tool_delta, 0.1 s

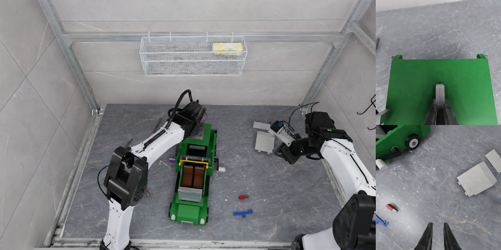R 341 716 451, -35 85 38, 73 0 68, 16. L 22 746 575, 13 82 56, 98 -3 -18, 10. Camera 899, 0 78 63, 100 0 0

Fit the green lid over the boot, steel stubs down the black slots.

R500500500500500500499 L494507497505500498490
